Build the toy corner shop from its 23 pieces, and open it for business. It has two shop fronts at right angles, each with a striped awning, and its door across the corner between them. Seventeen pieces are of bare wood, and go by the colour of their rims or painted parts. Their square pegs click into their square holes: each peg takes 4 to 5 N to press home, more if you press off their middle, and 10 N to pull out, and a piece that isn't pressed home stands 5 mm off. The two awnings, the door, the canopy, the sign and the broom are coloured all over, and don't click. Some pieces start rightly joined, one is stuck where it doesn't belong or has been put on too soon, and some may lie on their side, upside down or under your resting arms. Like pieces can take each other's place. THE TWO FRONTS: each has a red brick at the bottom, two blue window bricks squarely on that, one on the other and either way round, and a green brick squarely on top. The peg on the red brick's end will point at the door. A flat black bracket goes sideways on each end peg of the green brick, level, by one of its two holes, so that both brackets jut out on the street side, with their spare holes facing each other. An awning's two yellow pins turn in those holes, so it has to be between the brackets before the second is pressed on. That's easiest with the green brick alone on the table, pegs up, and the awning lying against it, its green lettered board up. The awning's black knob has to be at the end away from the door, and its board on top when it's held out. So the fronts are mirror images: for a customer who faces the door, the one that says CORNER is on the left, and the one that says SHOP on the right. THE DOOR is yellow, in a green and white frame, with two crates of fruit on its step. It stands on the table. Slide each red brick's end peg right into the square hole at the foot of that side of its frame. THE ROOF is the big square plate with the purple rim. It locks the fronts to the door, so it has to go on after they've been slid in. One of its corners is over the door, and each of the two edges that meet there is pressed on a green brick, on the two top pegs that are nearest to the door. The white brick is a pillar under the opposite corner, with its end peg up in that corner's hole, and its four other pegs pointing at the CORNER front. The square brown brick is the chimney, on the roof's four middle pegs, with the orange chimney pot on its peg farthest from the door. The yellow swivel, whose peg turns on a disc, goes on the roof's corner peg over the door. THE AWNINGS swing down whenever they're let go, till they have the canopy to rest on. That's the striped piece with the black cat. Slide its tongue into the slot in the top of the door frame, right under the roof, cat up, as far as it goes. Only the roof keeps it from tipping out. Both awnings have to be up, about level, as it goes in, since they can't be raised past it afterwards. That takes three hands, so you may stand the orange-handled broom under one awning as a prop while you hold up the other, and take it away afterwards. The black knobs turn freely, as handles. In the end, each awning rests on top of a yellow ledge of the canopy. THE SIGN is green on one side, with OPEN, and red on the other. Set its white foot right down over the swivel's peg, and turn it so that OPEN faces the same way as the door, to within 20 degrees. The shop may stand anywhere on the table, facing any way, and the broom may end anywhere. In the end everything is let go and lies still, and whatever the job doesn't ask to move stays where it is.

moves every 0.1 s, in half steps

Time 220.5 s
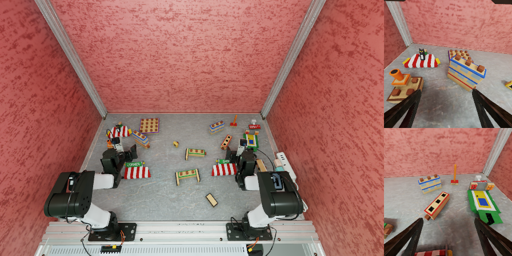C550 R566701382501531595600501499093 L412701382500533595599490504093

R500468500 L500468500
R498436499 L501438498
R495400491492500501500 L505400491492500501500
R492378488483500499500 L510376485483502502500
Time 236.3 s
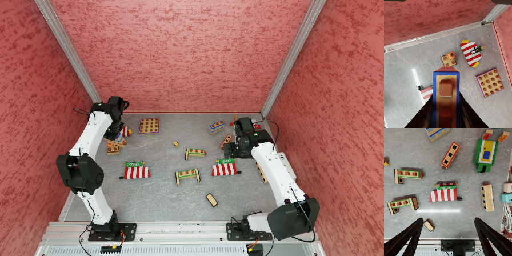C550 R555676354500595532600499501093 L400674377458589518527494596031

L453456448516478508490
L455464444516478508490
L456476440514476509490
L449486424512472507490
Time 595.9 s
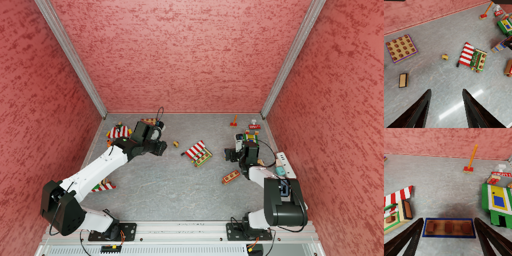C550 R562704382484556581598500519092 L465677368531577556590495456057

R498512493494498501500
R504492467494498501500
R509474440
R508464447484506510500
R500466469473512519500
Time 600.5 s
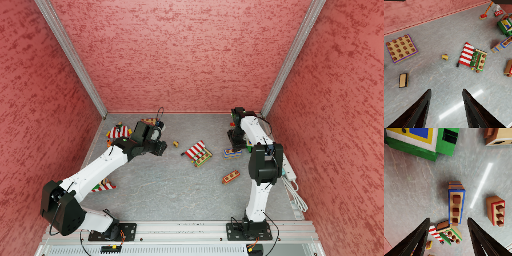C550 R561701382500600504518504402068 L465677368531577556590495456057

R502502478490502499500
R503500484493502499500
R502500486494502498500
R502500486494500498500
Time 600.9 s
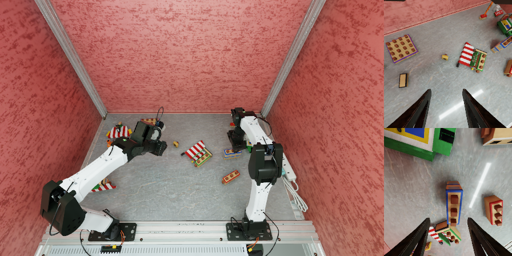C550 R561701381500600503518503402068 L465677368531577556590495456057

R500500487
R500498487
R500498487
R500500487
R500500487
R500498487
R500498487
R500498487
R504516485494502501500
R507532482
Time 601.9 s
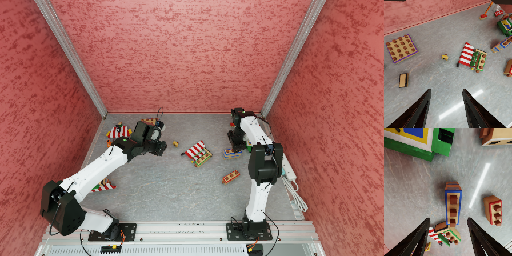C550 R562702380501600501518501402067 L465677368531577556590495456057

R507542485
R507536495500504500500
R505526507504504501500
R504526508504502501500
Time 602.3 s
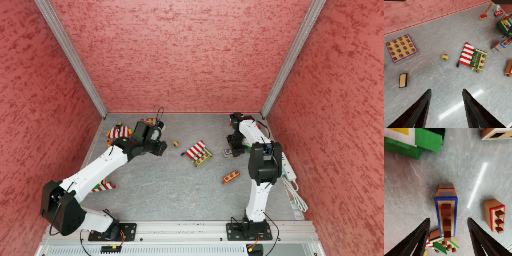C550 R562708378501600499517499402067 L465677368531577556590495456057

R503518505
R503518505
R502518504
R503522503
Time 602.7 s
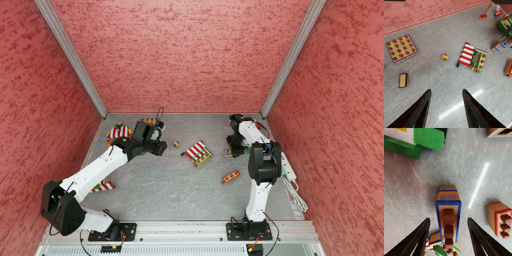C550 R562711379501600500517500402067 L465677368531577556590495456057

R503518500
R503518500
R503518500
R503518500
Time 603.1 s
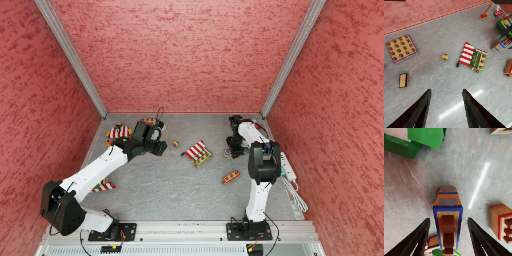C550 R562713378501600500517500402067 L465677368531577556590495456057

R503514500
R504510501
R504506501
R503506500
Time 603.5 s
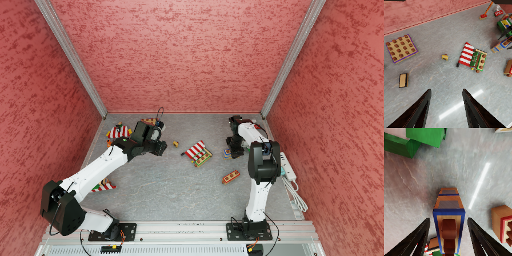C550 R562714379501600501517500402067 L465677368531577556590495456057

R504506498
R503506497
R503504497
R503504497
R503504497
R503504497
R504504498
R503504497
R503504497
R504502498
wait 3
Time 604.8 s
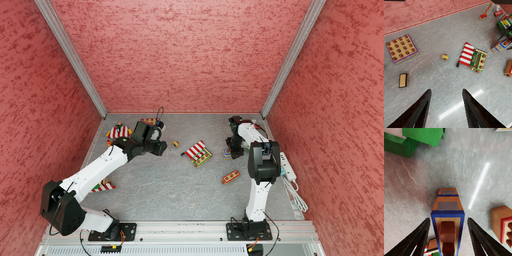C550 R562714379501600500517500402067 L465677368531577556590495456057

R503500500502502501460
R503500500502502501460
R500500500502502501469
R500498500500500500486
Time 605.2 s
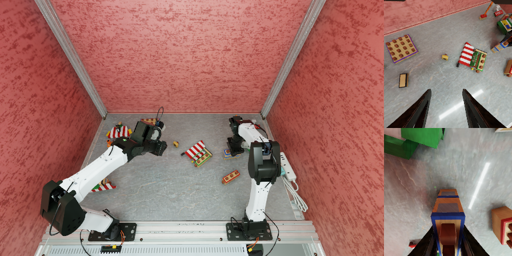C550 R562715379501600500517500401031 L465677368531577556590495456057

R500498500500500500487
R500498500502502501487
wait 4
R500470500
R500440500
R483406483500496500490
R465378471503490500490
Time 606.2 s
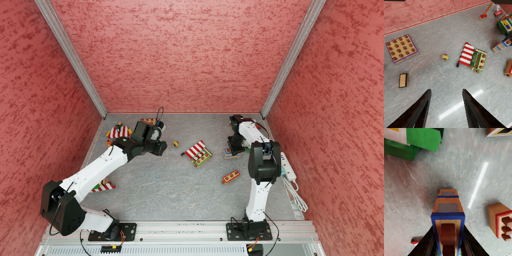C550 R562710378501600499516499401031 L465677368531577556590495456057

R444372443504482501490
R429374417504478501490
R432392410503478500490
R446418406500480500490
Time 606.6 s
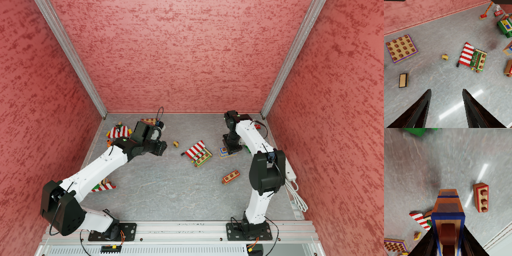C550 R551695369500600503527503404031 L465677368531577556590495456057

R459440409496482499490
R466450409496482499490
R468448411497482500490
R469446409500480500490
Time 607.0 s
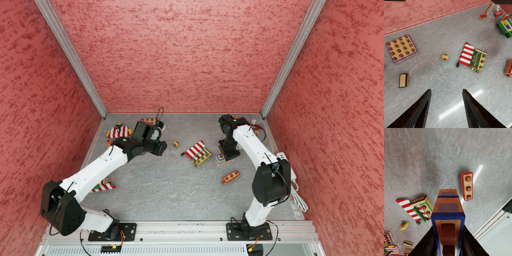C550 R545689356501600500536500407031 L465677368531577556590495456057

R476450404500480500490
R482456407500480500490
R489464413500482500490
R494470432500486500490
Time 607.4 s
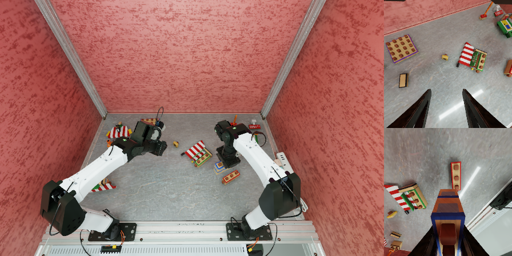C550 R542685344500600501545500411031 L465677368531577556590495456057

R504486451500488500490
R514500465500490500490
R519508471500490500490
R514504480503490503490
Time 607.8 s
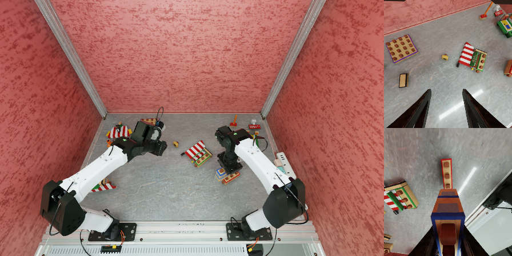C550 R544687337502600497547496412031 L465677368531577556590495456057

R508492494507490504490
R504490501509492505490
R503492505509492505490
R508496506507494504490
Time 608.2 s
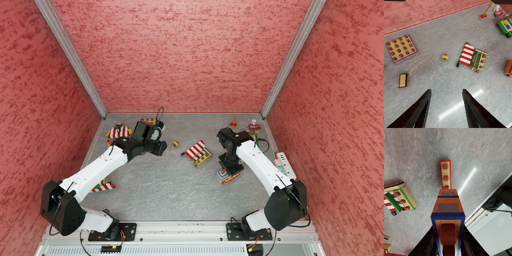C550 R545689337502600498548497412031 L465677368531577556590495456057

R508498506507494504490
R508496506507492504490
R503492505507492504490
R500486503507492504490
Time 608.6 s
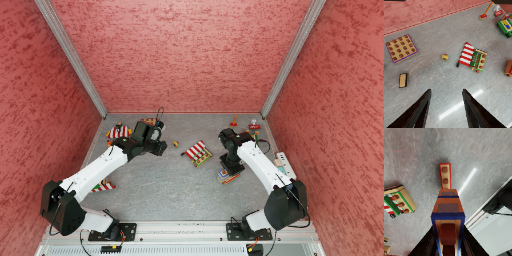C550 R547691338502600498549497413031 L465677368531577556590495456057

R497484503507494504490
R497484500506494502490
R498484499506494502490
R498484499506494502490
R498484499506494502490
R498484499506494502490
R498484499506494502490
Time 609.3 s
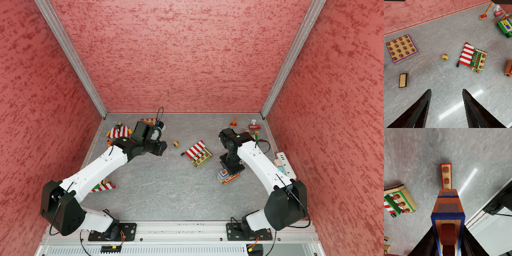C550 R547690338501600499549498413031 L465677368531577556590495456057

R498484499506496502490
R498488499
R497494500
R499496502
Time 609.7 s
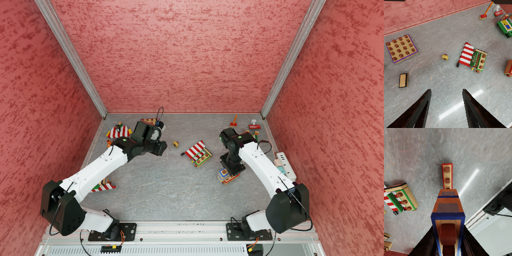C550 R547689338500600501550501414031 L465677368531577556590495456057

hold
hold
hold
hold
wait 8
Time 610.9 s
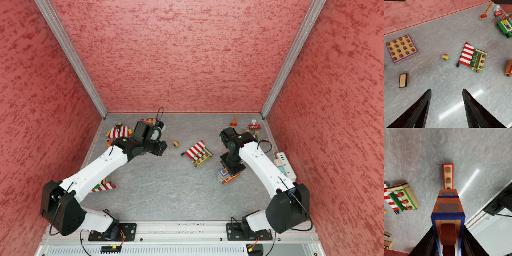C550 R547689338500600501550501414031 L465677368531577556590495456057

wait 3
R509510505
R518522513
R526532519497500500490
R529542521
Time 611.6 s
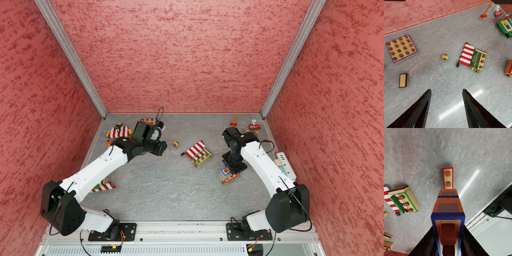C550 R550689340500600502550501413031 L465677368531577556590495456057

R529548521
R527550520
R517538517
R516536516
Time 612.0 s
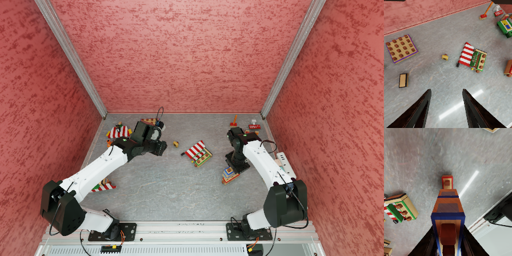C550 R554694343501600501550500413031 L465677368531577556590495456057

R514536514
R514536512
R511538509496500499490
R505536507
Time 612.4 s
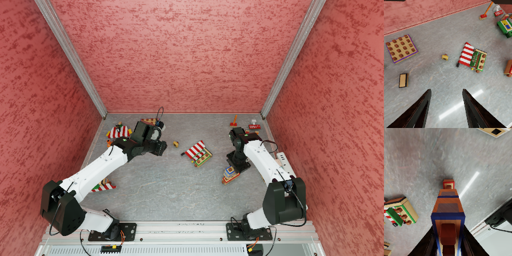C550 R556697345501600501550500414031 L465677368531577556590495456057

R505532504
R504532501
R506530499
R504534498
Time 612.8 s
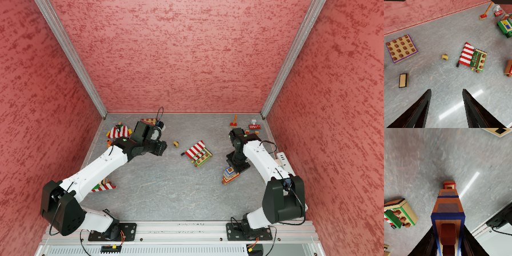C550 R556699345501600501550500414031 L465677368531577556590495456057

R503534497
R501530498
R503526500
R503522500
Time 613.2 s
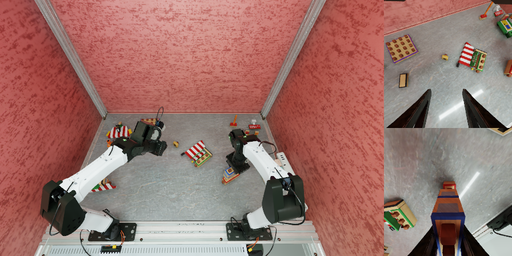C550 R556700345501600501550501414031 L465677368531577556590495456057

R503520497
R503520497
R504520495
R504520495
R504520495
R503520497
R504520495
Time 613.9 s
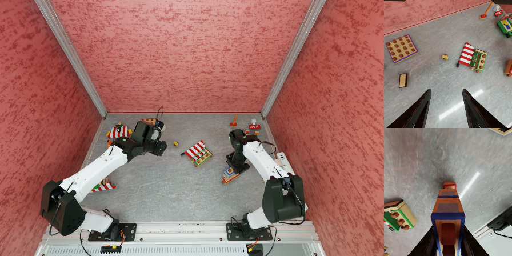C550 R556701345501600501550500414031 L465677368531577556590495456057

R503516497
R501512498
R501512498
R501512498
R501512498
R503512497
R503512497
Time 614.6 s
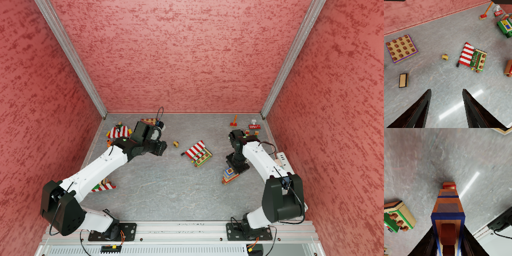C550 R556701345501600500550500414031 L465677368531577556590495456057

R501510498
R501508498
R501508498
R501508498
R501508498
R501508498
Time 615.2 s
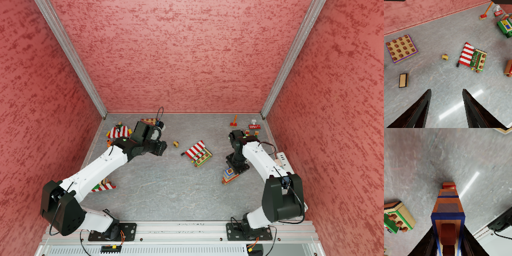C550 R556702345501600500550500414031 L465677368531577556590495456057

R501506498
R501504498
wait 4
R500502500
R500502500
R500504500
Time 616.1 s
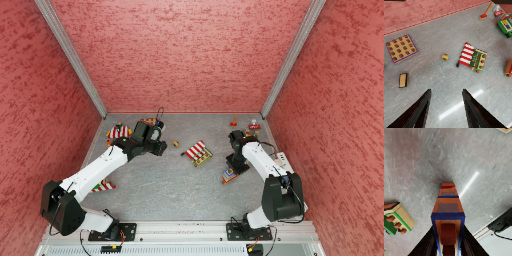C550 R556703345501600499550499413031 L465677368531577556590495456057

R500504500501498498490
R500504500
hold
hold
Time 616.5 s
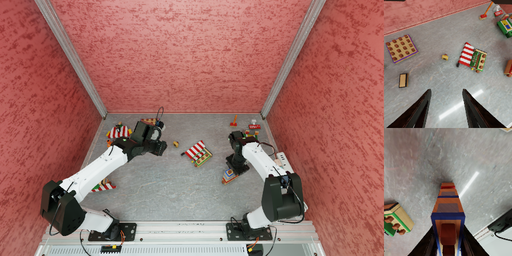C550 R557704345501600499550499414031 L465677368531577556590495456057

hold
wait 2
R501502498
R501504498
R501504498
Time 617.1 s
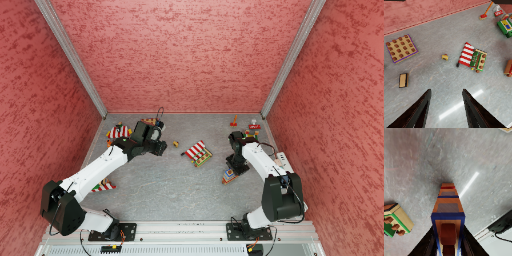C550 R557704345501600499550499414031 L465677368531577556590495456057

hold
R500504500
R500504500
R500506500
R500508503
R499510502
R500512503
R500512500
R500512500
R501512498
R501512498
R501512498
R501512498
R501512498
R501512498
R501512498
R501512498
R501512498
R501512498
R501512498
R501512498
R501512498
R501512498
R501512498
R501512498
R501512498
R501512498
R501512498
R501512498
R501512498
R501512498
R501512498
R501512498
R501512498
R501512498
R501512498
R501512498
R501512498
R501504498
R501494498
R500486500
R500476503
R500476503
R500478503
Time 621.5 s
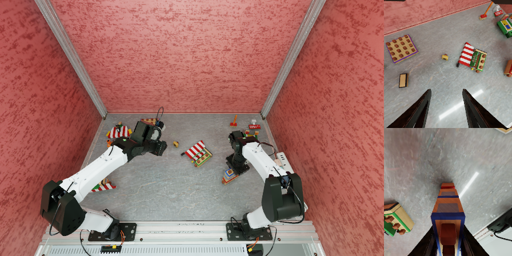C550 R557703345501600499550499414031 L465677368531577556590495456057

R500484503
R500486500
R499486502
R499486502
R500486503
R500486503
R500486503
R499486502
R499486502
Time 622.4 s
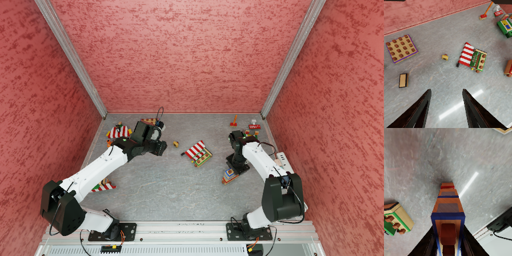C550 R557703345501600499550498414031 L465677368531577556590495456057

R500486503
R500488503
R499488504
R499488504
R499490504
R499492504
R499494504
R499494504
R499496504
R499498504
R499498504
R499500504
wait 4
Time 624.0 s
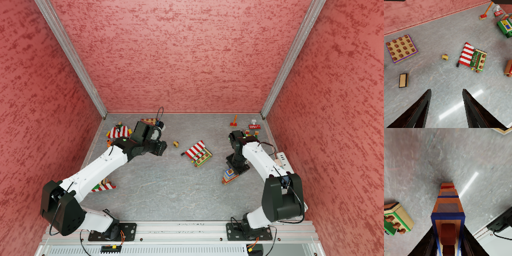C550 R557703345501600499551499414031 L465677368531577556590495456057

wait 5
R498500499
hold
R497502497
hold
hold
hold
hold
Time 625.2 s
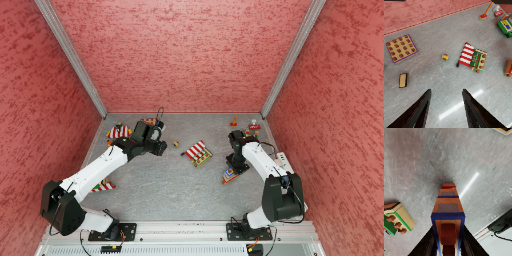C550 R557703345501600500551499414031 L465677368531577556590495456057

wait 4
R500500500
R500502500
R499504502
hold
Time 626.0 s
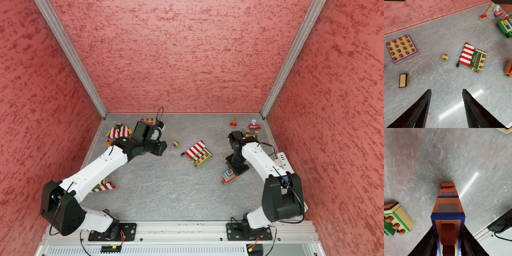C550 R556703345502600500551499414031 L465677368531577556590495456057

hold
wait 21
R501504498
R501506496
R501506498
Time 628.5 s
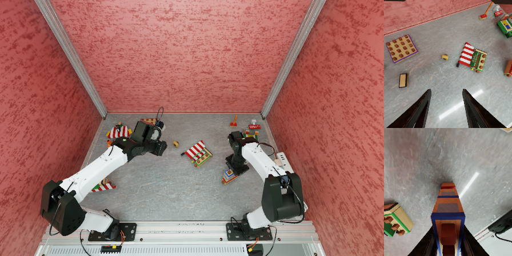C550 R556704345502600499551499414031 L465677368531577556590495456057

hold
R500502503
hold
R500504503
R500506503
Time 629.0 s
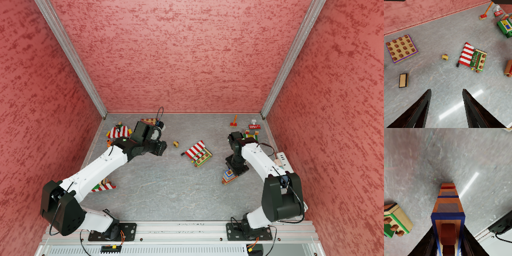C550 R556705345502600499551499414031 L465677368531577556590495456057

R500506503
R500506503
R500504503
hold
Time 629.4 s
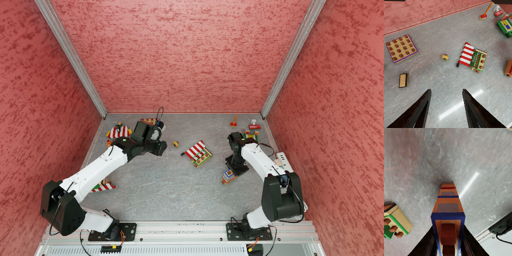C550 R556705345502600499551499414031 L465677368531577556590495456057

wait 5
R502518491494498501490
R504536480487498500490
R504546467481500497490
R506556455474500497490
R505550460476500498490
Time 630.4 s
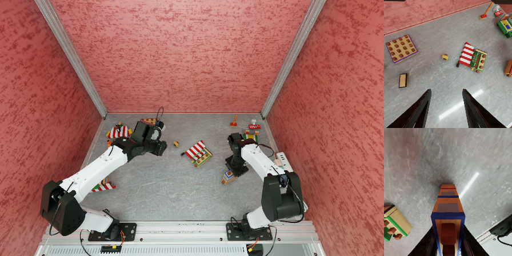C550 R556707345502600500551499414031 L465677368531577556590495456057

R505548460476500498490
R505546460476500498490
R505546463476500498490
R503532474483500499490
R502520486490500499490
R501508493494498501490
R499496504502498501490
R499496504
hold
R500498503
hold
R500498503
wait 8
R497498500500500500527
R497498500500502500527
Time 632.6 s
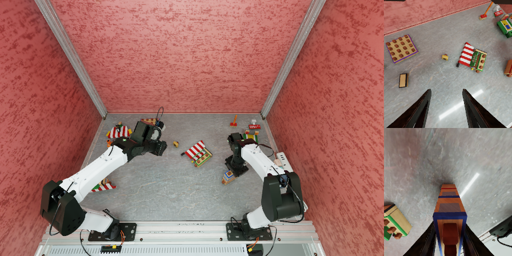C550 R556707345501600500552500415047 L465677368531577556590495456057

R497498500500502500518
hold
R501498496
R501498496
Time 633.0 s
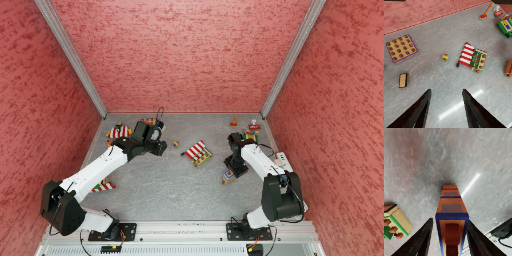C550 R556707346501600501552500415057 L465677368531577556590495456057

R499468494 L494504508499506510500
R499438494 L488510514500510518500
R499434494 L487510515500510518500
R496422502504492501500 L482518522500516528508
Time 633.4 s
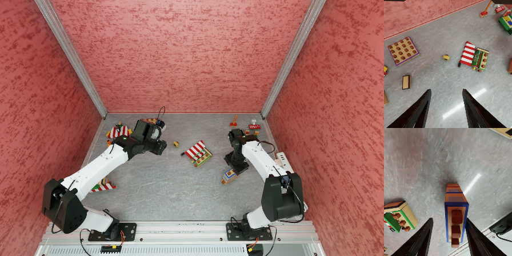C550 R556701348501600503552502415057 L464677370530578555588500452059

R493420502509482502500 L474524525498520537508
R493430499509482502500 L476520522499516533505
R488432508516474503500 L472524521498520537506
R484440510519468503500 L469528521495524540506
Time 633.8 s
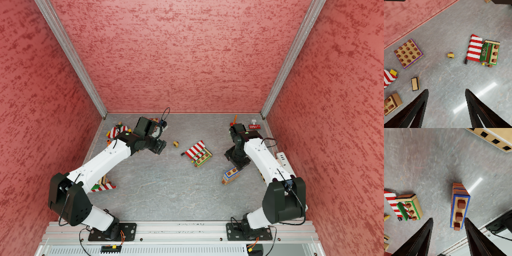C550 R555693350500600509561507421057 L461680373523582553583512445069

R477440518524460502500 L464530527494528545507
R475436526530456502500 L460534529493530549505
R474432531534454503500 L458536522490534549507
R473430535537454502500 L458534522487536549505
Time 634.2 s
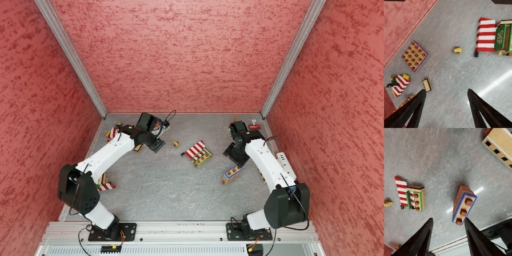C550 R553687353497598519576514437057 L457683379513586549570527434077

R471430538538454501500 L458534519486536548506
R468428538540454499500 L456536518484536547500
R468428538543454499500 L454540514482538547506
R469426537543454499500 L453540513480538546500
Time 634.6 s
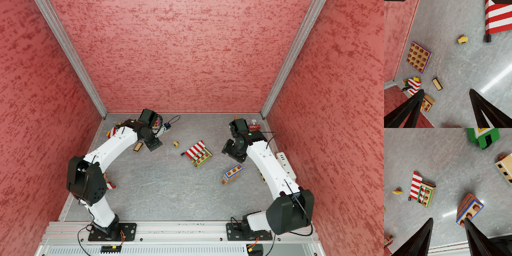C550 R550681358493594532588521458057 L451687383503590543551536422084

R470434533541458498500 L453540510479540545506
R471444528538462498500 L454538508477540543500
R476474522531472500500 L454538508475540542506
R483502514522482502500 L452540507473540542500
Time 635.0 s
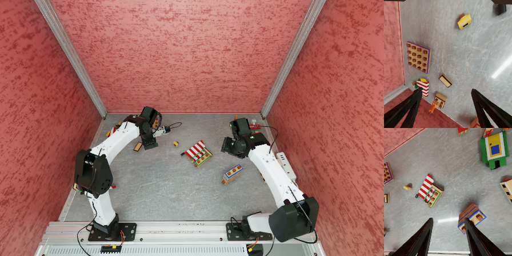C550 R547677361489589544595523477057 L445691387494593537529537412091

R486508507513490503500 L451542503471540541500
R487494510512494505500 L450542500470542540500
R485478511513496506500 L450542497468542538500
R488478508511498506500 L452542499466542537500
